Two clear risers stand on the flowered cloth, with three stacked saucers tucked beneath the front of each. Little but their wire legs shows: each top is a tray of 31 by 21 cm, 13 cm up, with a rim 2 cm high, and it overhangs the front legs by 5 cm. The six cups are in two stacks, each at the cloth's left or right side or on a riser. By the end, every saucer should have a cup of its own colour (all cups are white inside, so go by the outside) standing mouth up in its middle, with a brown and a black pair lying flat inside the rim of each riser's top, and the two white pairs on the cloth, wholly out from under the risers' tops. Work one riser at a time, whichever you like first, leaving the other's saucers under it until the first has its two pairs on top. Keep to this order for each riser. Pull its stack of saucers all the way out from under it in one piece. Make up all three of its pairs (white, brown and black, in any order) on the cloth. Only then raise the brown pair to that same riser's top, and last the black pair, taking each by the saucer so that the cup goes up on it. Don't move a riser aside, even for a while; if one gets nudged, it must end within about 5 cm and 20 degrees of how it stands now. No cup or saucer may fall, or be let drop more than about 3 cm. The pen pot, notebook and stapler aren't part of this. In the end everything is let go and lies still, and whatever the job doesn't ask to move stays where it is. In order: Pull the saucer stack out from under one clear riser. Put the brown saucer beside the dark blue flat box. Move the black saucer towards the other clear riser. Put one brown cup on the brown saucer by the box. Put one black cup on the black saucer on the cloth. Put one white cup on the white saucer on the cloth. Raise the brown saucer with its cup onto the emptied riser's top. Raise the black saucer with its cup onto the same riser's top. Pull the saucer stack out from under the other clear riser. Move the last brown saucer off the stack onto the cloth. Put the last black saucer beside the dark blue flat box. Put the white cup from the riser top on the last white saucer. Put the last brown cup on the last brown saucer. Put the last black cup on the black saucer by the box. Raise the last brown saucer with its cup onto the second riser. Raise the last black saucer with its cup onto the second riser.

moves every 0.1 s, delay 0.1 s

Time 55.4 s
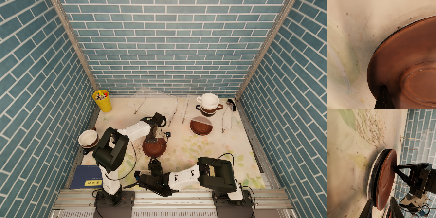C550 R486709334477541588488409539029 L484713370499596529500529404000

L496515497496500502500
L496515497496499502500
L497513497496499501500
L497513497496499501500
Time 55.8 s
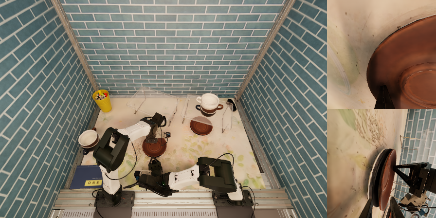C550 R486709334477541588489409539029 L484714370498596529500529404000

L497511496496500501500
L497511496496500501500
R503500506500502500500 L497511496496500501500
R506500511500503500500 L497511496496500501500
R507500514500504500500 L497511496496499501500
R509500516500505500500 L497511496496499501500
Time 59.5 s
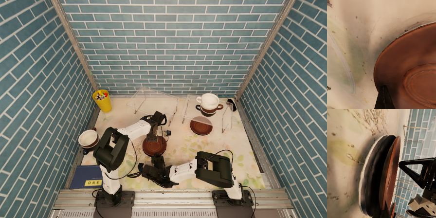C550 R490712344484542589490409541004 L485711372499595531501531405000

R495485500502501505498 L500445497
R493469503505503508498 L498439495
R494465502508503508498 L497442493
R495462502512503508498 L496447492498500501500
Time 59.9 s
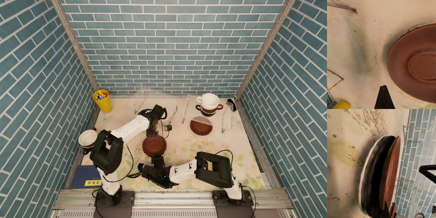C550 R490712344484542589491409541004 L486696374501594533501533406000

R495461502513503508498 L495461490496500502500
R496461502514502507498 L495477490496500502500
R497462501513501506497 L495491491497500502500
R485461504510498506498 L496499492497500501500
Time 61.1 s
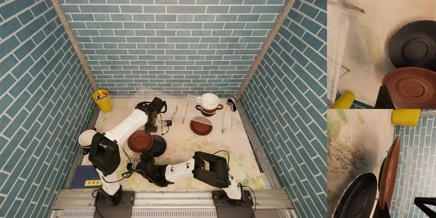C550 R470702345463533587487405530004 L485684371500595530501530405000

R445471509503483508498
R443473510504483510498
R443475511504482511498
R450477510504484511498
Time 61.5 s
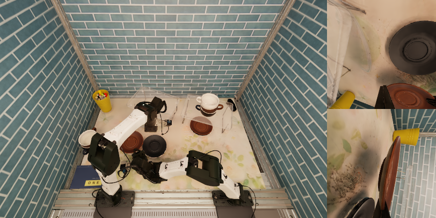C550 R457703346451534580481406528004 L485683371500595531501531405000

R456484510504485510498
R460487511505486511498
R468489510502490509498
R478490509498495507498
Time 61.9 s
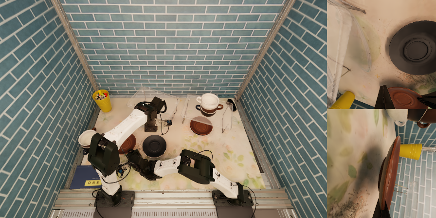C550 R447711348441536573477407527004 L485683371500595531501531405000

R484483507498498507498
R484478507498499508498
R484473508499499509498
R485473508500499510498
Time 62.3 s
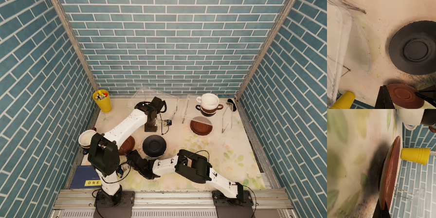C550 R446716348441540570473408530004 L485683371500595531501531405000

R491487506499499505498
R495501504498498501498
R495501503
R497502502499498502520
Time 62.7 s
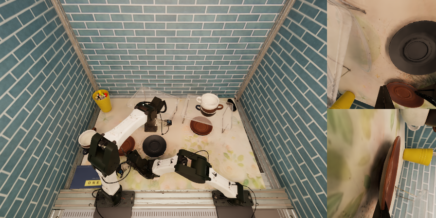C550 R446717348441542569472409531004 L485683371500595531501531405000

R499506500499498502520
R499508499499498502515
R499508498
R499507498
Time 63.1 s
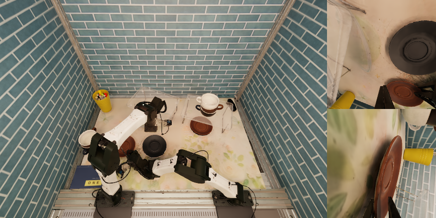C550 R446718348441541569472409531022 L485683371500595531501531405000

R499507499
R503498495499499501500
R505492492500500501500
R506489492
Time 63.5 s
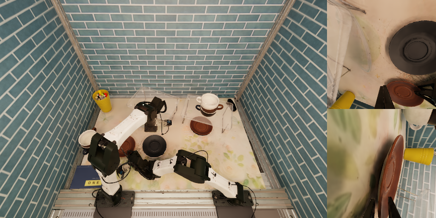C550 R447719348441541570473409531022 L485683371500595531501531405000

R508487490
R508486488
R508486489
R504485492
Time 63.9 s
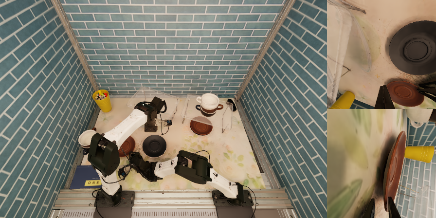C550 R450719346442541570473409531022 L485683371500595531501531405000

R502484493
R502484493499499501500
R504483491
R504482491
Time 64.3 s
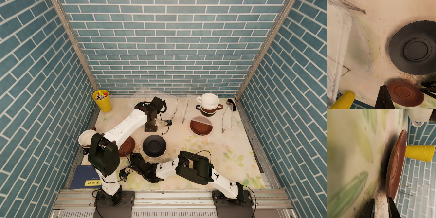C550 R452719344442542570472409531022 L485683371500595531501531405000

R503482492
R500482495
R498482497
R498482498
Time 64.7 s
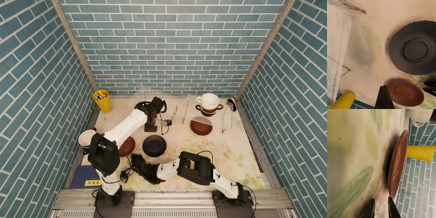C550 R453719342443543570471410532022 L485683371500595531501531405000

R498482498
R498482498
R497483498
R497488498
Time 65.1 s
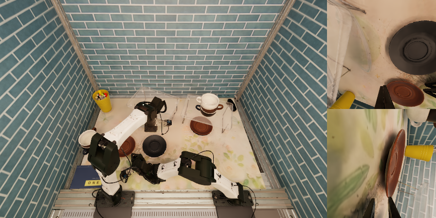C550 R453717342442542570472409531022 L485683371500595531501531405000

R498496498
R499503498
R499504499
R499503499
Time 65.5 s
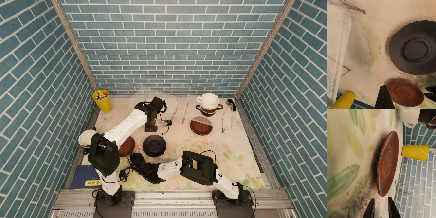C550 R453714342442541570473409531022 L485683371500595531501531405000

R499503499
R499502500
R499502500
hold
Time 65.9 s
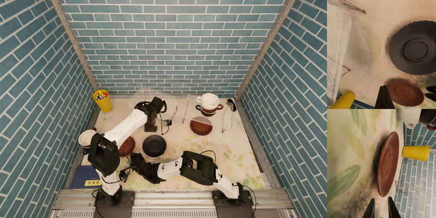C550 R453714342441541569473409531022 L485683371500595531501531405000

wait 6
R513497496497500499506 L500512503501500500500
R527492491494500498506 L499523506502501499500
R534488490493500498500 L498528507503501499500
R535478487495501501500 L497529507503501498500
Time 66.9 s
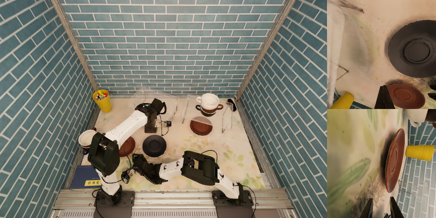C550 R459716339443547567469412535028 L484690371500595530501530405000

R533473484498502504500 L499528508505501497500
R532480483499502503500 L499525507504501497500
R535487484501503503500 L498526504504501497500
R539489489503504504500 L497526504504501497500
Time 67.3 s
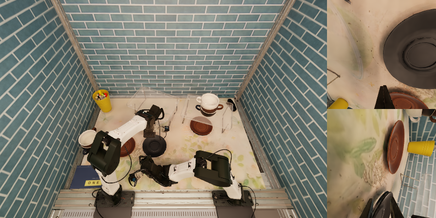C550 R469712334442548566470413538028 L482700372500595531501531405000

R539489495504505504500 L497526502503501498500
R537490503505506504500 L497523499501501499500
R532488508506506505500 L499519499500502500500
R530490511507506505500 L499519497498502501500
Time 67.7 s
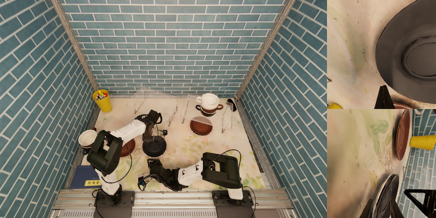C550 R482713331444548568470412537028 L479708370500595531501531405000

R526491512506506504500 L498519495497502502500
R516488510506505504500 L498520495497502502500
R509485510505504503500 L499519495498501501500
R505484509504503503500 L500515497
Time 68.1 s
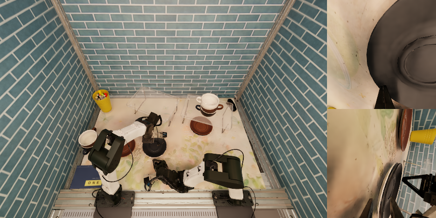C550 R487714332446546570472411536028 L479713369499596529499529404000

R505487508504503502500 L501512499
R505489508503503502500 L502509501
R505491508503502501500 L501510499
R505492506502502501500 L499512497497499501500
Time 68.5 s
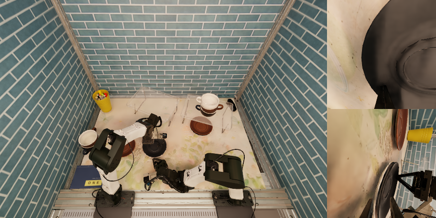C550 R487712333446543572474410534028 L479715370499595530499530405000

R503494504 L497514495496499501500
R501498501 L496515494495499502500
L494517492494498502500
L493517491494498503500
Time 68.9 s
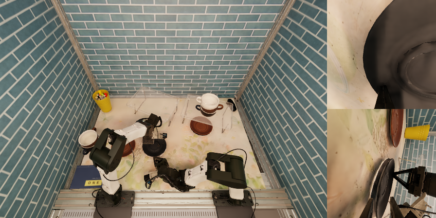C550 R488710334446541573475409533028 L479715370499595530499530405000

R500502499 L494516491494498502500
R501502500 L494514491495498502500
R501502500 L494514491495498502500
L494514491495498502500
L494514491495498502500
L494514491495499502500
L494514491495499502500
L494514491495499502500
R502501504500501500500 L494514491495499503500
R504501509500502500500 L494514491495499503500
R507501515500504500500 L494514491495499503500
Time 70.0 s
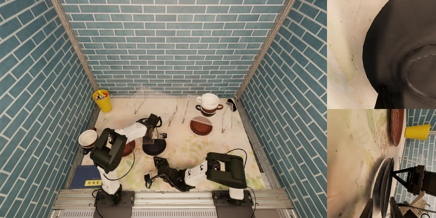C550 R489710335447542574475409534028 L479716370499595530500530405000

R509501518500505500500 L494513491495499502500
R507501513500503499500 L494514491495499502500
R506501510500503499500 L494514491494499503500
R505501508500502499500 L494514491494499503500
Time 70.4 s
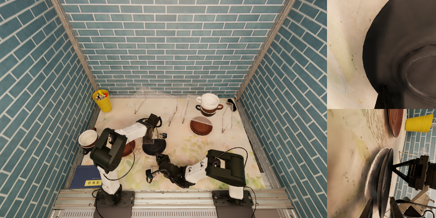C550 R491710340451541577477409535028 L479716370499595530500530405000

R505501509500503500500 L494513491494499503500
R505501509 L495513490495499502500
R505501508500502500500 L495512490495499502500
R504501507500502500500 L495512490495499503500
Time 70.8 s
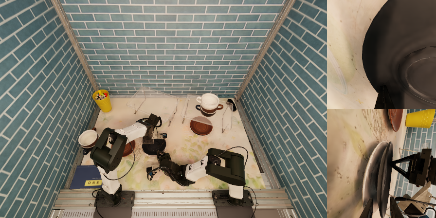C550 R493710343453541578478409535028 L479716370499595530500530405000

R504502507500502499500 L495513490494499503500
R503501506 L495512490495499502500
R502501504 L495512490495499502500
L495513490494499503500
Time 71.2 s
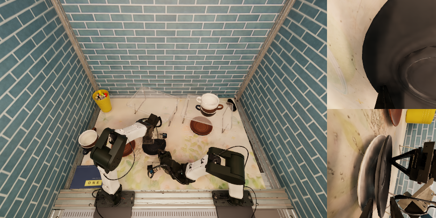C550 R495710346455541579479409536028 L479716370499595530500530405000

L495512490495499502500
R499502499 L495512490495499502500
R499501499 L495513490494499503500
R499501499 L495512490495499503500
R499501499 L495512490495499503500
R499501499 L495512490495499502500
R499501499 L495512490495499502500
R499501499 L495512490495499503500
L495512490494499503500
L495512490494499502500
L495512490495499502500
R498503499495499498500 L495512491495499502500
R496504498491498497500 L495512491495499502500
R492500499490499497500 L500504497498499500500
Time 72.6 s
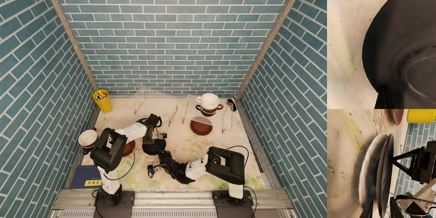C550 R495712346455544578477410537028 L479716370499595530500530405000

R491494503491500499500 L504495503501500498500
R497500500494501500485 L506486507503500497500
R504509495497501500485 L509476511506500496500
R507511494498501499479 L508476511505500496500
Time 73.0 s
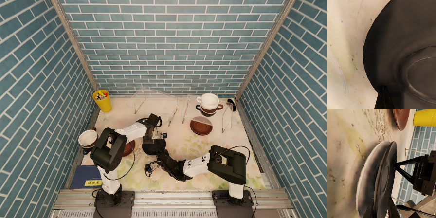C550 R492712346456550574474413543018 L479716371499595530500530405000

R505507496499502500487 L507479509505500497500
R501502499 L506481506504500497500
R502504498 L504483504503500497500
R502504498 L504483504503500497500
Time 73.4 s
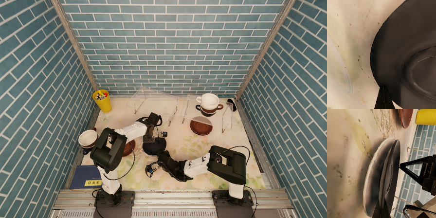C550 R493713345456551574474414543004 L480714372500595532500532405000

R502505498 L503469501502500498500
R502505498 L501456499501500499500
R498491501502501503497 L496460484
R493478505504501507497 L489473467498500501500
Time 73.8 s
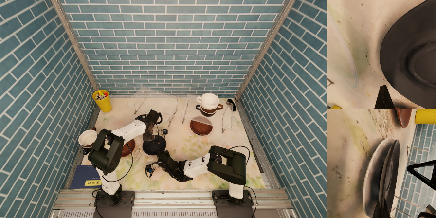C550 R493713345456550575475413544004 L481704373502594535501535406000

R490467508506502510497 L484489455495500502500
R491466507511502512497 L481495451494500502500
R492465506515502514497 L483494452495501502500
R494466506517502515497 L486492459496501501500
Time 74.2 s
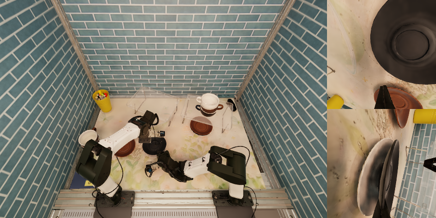C550 R493712345456548576477412542004 L476699363502594533501533406000

R496470506518503515498 L478491473496494496528
R499472506518504515498 L468492485495487492528
R498470507516504514498 L471498490494488493519
R509463512512509513498 L472495494495488493500
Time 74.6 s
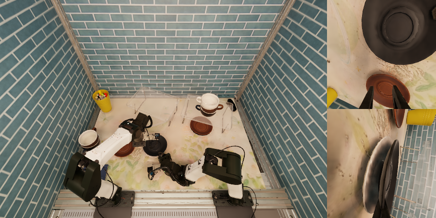C550 R495714344454539580478408532004 L466693356504594533513532406027

R520455519509515512498 L477492495496489493500
R527453521507518512498 L478489497498489492500
R535453516505521512498 L473486498499487492500
R542457512505522512498 L473484498499487492500
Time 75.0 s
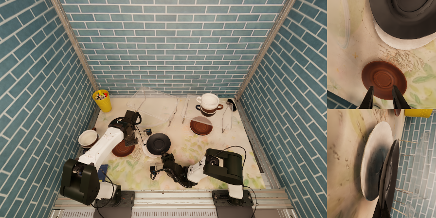C550 R500710346460536584481407531004 L458692356505595531525529408027

R543466508504521509498 L475485498499488492500
R546476505504521508498 L475486498498488493500
R547481504503521508498 L474487498498488493500
R544483504504520508498 L476487498498489493500
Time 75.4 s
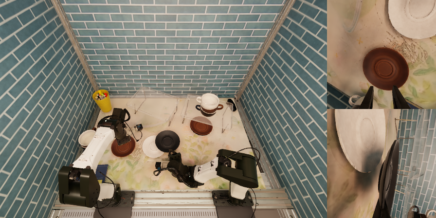C550 R513706346474535590488406533004 L448687356506595531541526413027

R544486503505521508498 L475488498498488493500
R544489503505521508498 L474490498497488492500
R540490503506519508498 L477493498497490493500
R536495501506518507498 L474492499496488492500
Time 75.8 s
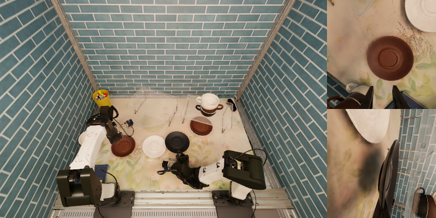C550 R528709345489537592494407537004 L435683356507594532558522422027

R531499501507517507498 L471492499496487491500
R523496502507514506498 L477494500496489492500
R515501502504510504498 L476493499497489492500
R508503503500506503498 L474493499498488491500
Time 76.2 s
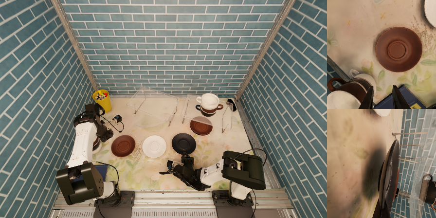C550 R534712345498537593499407537004 L425680356508595532571517432027

R504501503500505503498 L479494500498489492500
R502501505499504503498 L473496499498487492500
R499501506499503503498 L472498498497486491500
R497499507500503503498 L477499498498489491500
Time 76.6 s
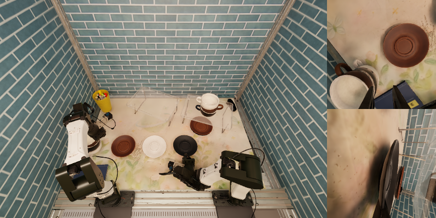C550 R536716344499541591499409541004 L416677356508594532580513442027

R497494508502503504498 L471502498497487491500
R498492507503503504498 L471505498497487491500
R499492506503503503498 L474506500497489491500
R499498504501502501498 L485518499497493493500
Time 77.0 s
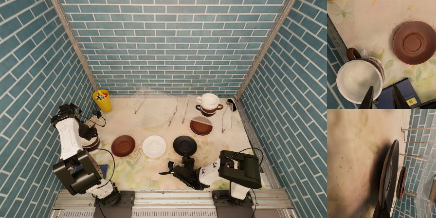C550 R536717344499542591499409542004 L402677354509594532590506458027

R500503502498500500498 L499527499497498495500
R500505500499500500520 L505524500498501496500
R500506498500500501520 L505518501499501497500
R502508497500500500515 L502508505
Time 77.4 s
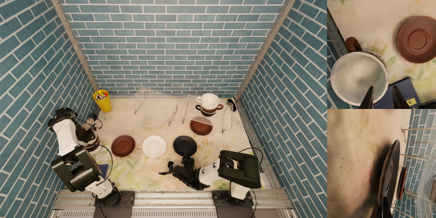C550 R536717344499542591499409542015 L401682353511595529592502460027

R505507498 L502507505
R506505498501501500500 L503507503
R506503498501502499500 L504507502
R505497492 L504507502
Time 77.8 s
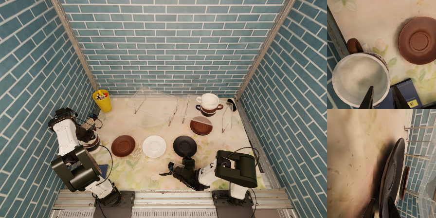C550 R536719344500542591500409542022 L401683353511595531592503460027

R503492487501502498500 L503505501
R503489482 L502504501
R504486480 L502502501
R503484481501502500500
